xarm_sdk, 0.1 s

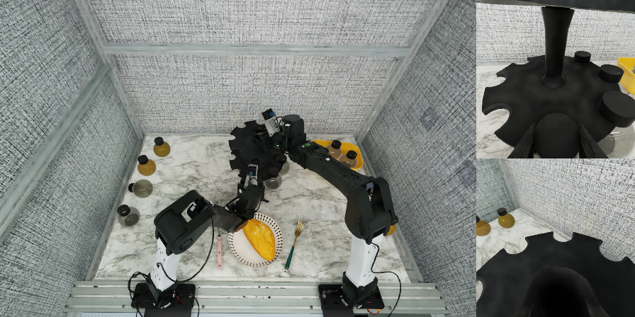R 518 -17 252, 69 61 -39, 66 -75 -1, 38. L 402 1 123, 96 -19 -21, -18 -98 6, 40. Camera -126 66 888, 63 0 -77, 0 -100 0
right.set_servo_cartesian([518.4, -16.6, 251.9, -178.0, -67.3, 39.2])
right.set_gripper_position(342)
left.set_servo_cartesian([402.4, 0.7, 122.9, 164.4, -77.1, 5.0])
left.set_gripper_position(368)

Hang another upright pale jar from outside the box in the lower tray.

right.set_servo_cartesian([518.3, -16.6, 252.0, -177.9, -67.3, 39.1])
right.set_gripper_position(288)
left.set_servo_cartesian([403.8, 3.4, 123.1, 165.5, -77.2, 4.8])
left.set_gripper_position(319)
